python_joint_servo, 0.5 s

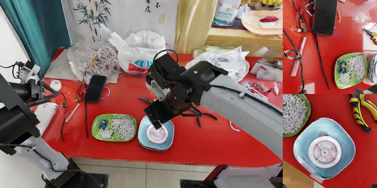R joints 44 73 68 -68 4 7, 196 -51 176, 25 17 -95, 59 -80 2, 91. L joints 49 95 76 -83 43 46, 250 348 160, 41 -56 -72, 0 -79 62, 53. Camera -120 3 699, 60 4 -80, 6 -100 0
right.servo_j([0.766, 1.271, 1.195, -1.182, 0.072, 0.119])
right.gripper.move(0.091)
left.servo_j([0.855, 1.657, 1.329, -1.446, 0.759, 0.803])
left.gripper.move(0.053)

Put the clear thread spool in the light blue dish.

right.servo_j([0.761, 1.274, 1.219, -1.171, 0.050, 0.104])
right.gripper.move(0.092)
